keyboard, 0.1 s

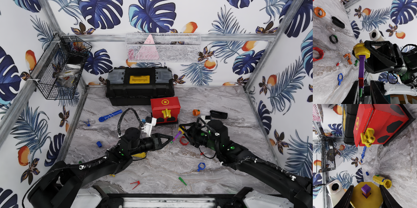R 121 698 411, -67 40 63, 35 91 -21, 40. L 54 692 359, 93 16 33, 27 -90 -32, 20. Camera 900, 0 78 63, 100 0 0

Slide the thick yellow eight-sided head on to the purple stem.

R> x40 L> r1
